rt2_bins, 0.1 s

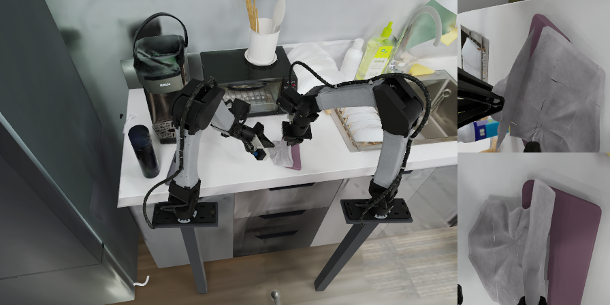R 257 -61 63, 15 11 -98, -3 -99 -12, 8. L 260 6 54, -3 -86 -51, -21 50 -84, 0. Camera -481 180 902, 64 -1 -77, -2 -100 0

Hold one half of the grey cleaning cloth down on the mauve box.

0 128 124 134 122 128 128 244 128 128 128 128 128 128 255
